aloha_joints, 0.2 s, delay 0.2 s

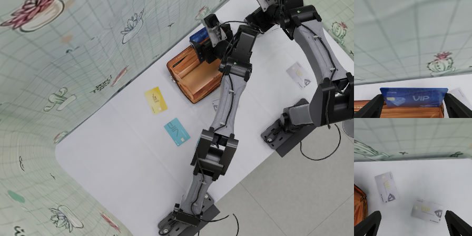R joints -27 87 65 -40 -12 -22, 343 -363 129, 50 -2 -87, -4 -100 0, 92. L joints -58 131 110 -32 -44 -36, 401 -183 121, 82 1 -57, -7 -99 -11, 85. Camera 173 115 1280, 7 -5 -100, -65 -76 0
[-1.011, 2.292, 1.928, -0.558, -0.768, -0.623, 0.93, -0.480, 1.515, 1.128, -0.697, -0.202, -0.391, 0.99]

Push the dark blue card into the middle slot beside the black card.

[-1.020, 2.310, 1.909, -0.562, -0.761, -0.615, 0.86, -0.480, 1.515, 1.128, -0.697, -0.202, -0.391, 1.00]
